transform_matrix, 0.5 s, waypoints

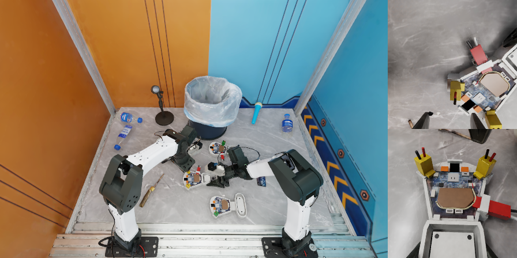R 280 -5 13, -4 84 -54, 100 5 0, 54. L 311 106 78, 10 -10 -99, -71 -71 0, 40. Camera -123 51 882, 63 1 -77, 1 -100 -1
right matrix: -0.030 0.999 -0.042 0.280 0.535 0.051 0.843 -0.005 0.845 0.003 -0.536 0.013; gripper: 0.054
left matrix: 0.701 -0.707 0.099 0.311 -0.700 -0.708 -0.097 0.106 0.138 -0.001 -0.990 0.078; gripper: 0.040

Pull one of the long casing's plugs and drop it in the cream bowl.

right matrix: 0.042 0.998 -0.047 0.271 0.630 0.010 0.777 -0.021 0.776 -0.062 -0.628 -0.011; gripper: 0.012
left matrix: 0.702 -0.707 0.085 0.310 -0.701 -0.707 -0.088 0.106 0.123 0.002 -0.992 0.072; gripper: 0.039
